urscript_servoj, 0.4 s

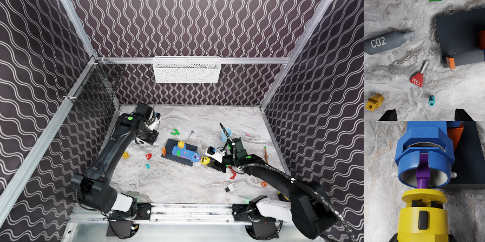R joints 24 72 34 -16 -34 -37, 231 -100 101, 22 71 -67, 95 -30 -1, 38. L joints -16 84 85 -71 0 11, 307 215 227, 33 -8 -94, -44 -89 -8, 54. Camera -104 45 890, 62 1 -79, 1 -100 0
servoj([0.4136, 1.2590, 0.5893, -0.2739, -0.5890, -0.6457]) # right
rq_move(152) # right
servoj([-0.2754, 1.4721, 1.4860, -1.2340, 0.0050, 0.1919]) # left
rq_move(109) # left

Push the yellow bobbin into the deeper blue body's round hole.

servoj([0.4495, 1.2664, 0.5962, -0.2276, -0.5696, -0.6097]) # right
rq_move(255) # right
rq_move(107) # left
